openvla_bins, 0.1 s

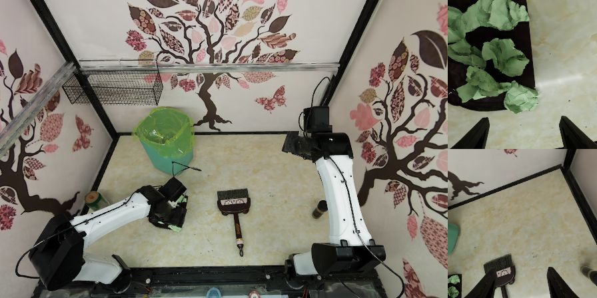R 244 -10 732, -1 0 100, 95 31 1, 56. L -204 281 841, 5 53 85, 97 16 -16, 76. Camera 901, 0 -65 -76

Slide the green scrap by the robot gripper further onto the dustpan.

128 128 128 128 128 128 154 128 128 128 128 129 127 210
